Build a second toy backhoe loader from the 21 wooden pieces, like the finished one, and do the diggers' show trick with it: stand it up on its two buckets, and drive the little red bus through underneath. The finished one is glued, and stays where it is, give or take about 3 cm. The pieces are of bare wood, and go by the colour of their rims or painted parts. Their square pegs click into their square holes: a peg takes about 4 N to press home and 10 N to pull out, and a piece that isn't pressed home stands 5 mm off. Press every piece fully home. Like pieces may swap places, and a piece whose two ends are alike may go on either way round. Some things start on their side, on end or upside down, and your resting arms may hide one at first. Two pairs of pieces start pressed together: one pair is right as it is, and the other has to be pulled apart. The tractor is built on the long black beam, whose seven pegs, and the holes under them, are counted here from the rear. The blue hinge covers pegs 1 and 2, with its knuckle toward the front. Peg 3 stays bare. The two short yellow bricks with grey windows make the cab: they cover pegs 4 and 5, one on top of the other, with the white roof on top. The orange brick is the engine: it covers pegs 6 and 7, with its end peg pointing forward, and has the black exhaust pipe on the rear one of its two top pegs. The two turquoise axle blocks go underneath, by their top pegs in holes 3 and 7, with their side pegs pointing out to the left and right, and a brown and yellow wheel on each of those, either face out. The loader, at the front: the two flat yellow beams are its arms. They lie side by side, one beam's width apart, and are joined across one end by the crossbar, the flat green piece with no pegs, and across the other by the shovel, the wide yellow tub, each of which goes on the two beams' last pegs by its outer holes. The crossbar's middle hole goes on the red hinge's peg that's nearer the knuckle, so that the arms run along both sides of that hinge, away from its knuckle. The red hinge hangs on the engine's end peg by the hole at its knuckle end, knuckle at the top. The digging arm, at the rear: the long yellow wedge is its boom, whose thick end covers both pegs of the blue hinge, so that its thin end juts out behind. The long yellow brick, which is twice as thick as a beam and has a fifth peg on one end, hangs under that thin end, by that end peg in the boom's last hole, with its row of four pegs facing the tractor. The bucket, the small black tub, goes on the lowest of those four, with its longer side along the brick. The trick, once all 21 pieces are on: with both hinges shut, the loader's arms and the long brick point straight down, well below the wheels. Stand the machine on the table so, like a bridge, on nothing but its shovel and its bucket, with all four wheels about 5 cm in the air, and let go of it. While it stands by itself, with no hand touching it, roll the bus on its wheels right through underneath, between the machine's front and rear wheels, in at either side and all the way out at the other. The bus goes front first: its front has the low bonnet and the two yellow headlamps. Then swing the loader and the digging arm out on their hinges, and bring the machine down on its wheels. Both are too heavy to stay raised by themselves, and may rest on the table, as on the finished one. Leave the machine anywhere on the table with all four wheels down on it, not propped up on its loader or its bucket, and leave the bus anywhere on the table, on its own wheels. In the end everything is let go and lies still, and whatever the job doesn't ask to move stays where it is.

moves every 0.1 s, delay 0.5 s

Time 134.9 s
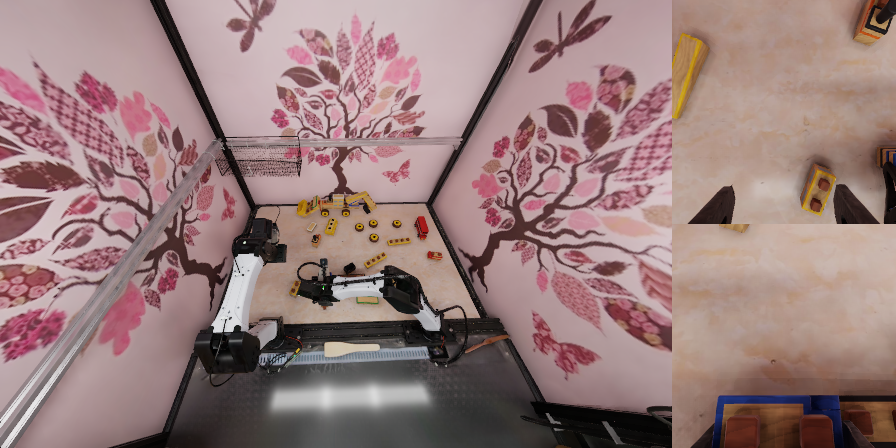C551 R486710345497574568600499505063 L440671346503589545600497501055

R503500504
R503500504
R503500504
R503500504
R503501504
R503501504
R503500503
R503500503
R503501503
R503501503
R503500503
R503501503
R503500503
R503500503
R504500505500501499514 L503499508500502500489
R505500506500501499505 L505499516500504500489
R505500506 L509498533501507500494
R503496503 L512494549503510500500
R500493500 L517493567506514500500
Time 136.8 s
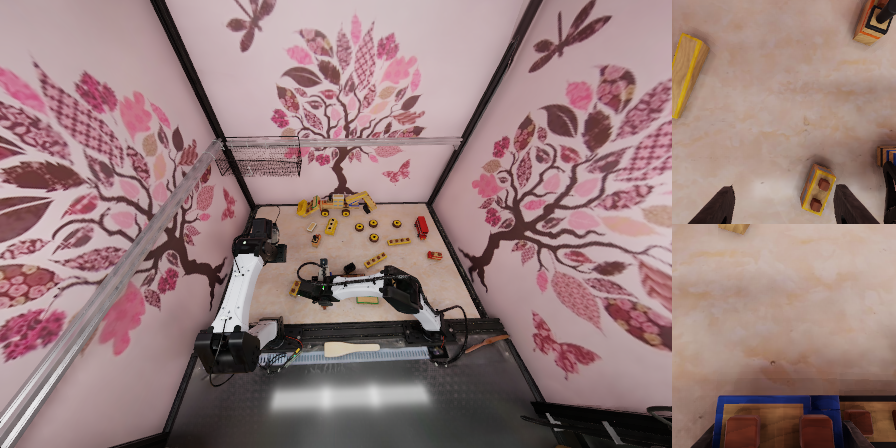C551 R486710345497573568600499505063 L440671346503589545600497501055

R500493499 L523495577507518499500
R499488494 L527502582507520499500
R499482488 L529507583507521498500
R499473482 L532513580508521498500
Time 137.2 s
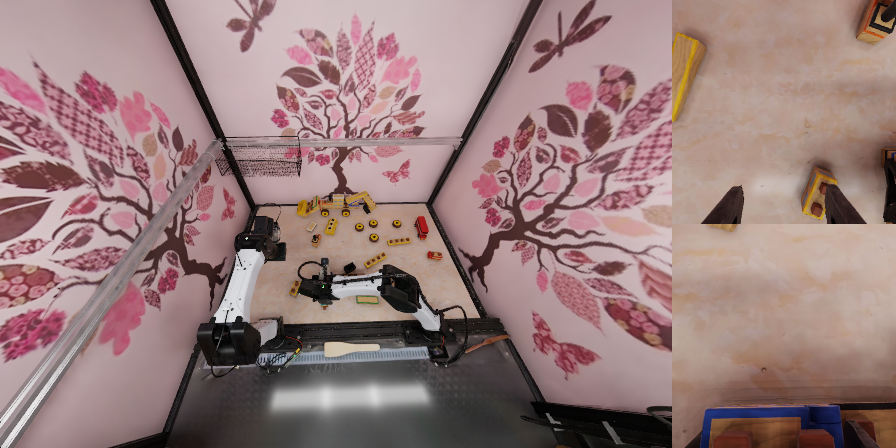C551 R488712347500574568600498503068 L440673352503591542600497500045

R499464478 L533517578509521498500
R497455475 L535523574509521498500
R496448476502499504500 L536527573509521498500
R496447481502500505500 L534533563508518498500
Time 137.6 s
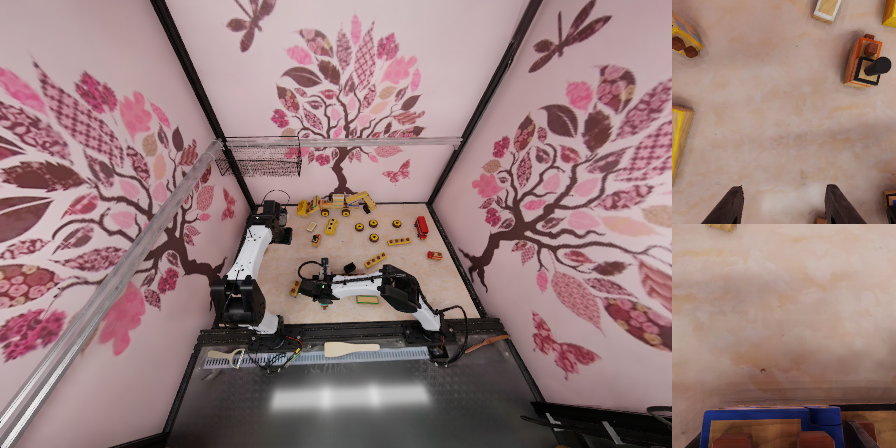C551 R488712347500574568600498503068 L444676376509590542599497485045

R497450485503500506500 L532537553508516498500
R498459491503500505500 L527534535507512498500
R499467494502500505500 L523528525506509497500
R497470496502500505500 L518518518506507497500
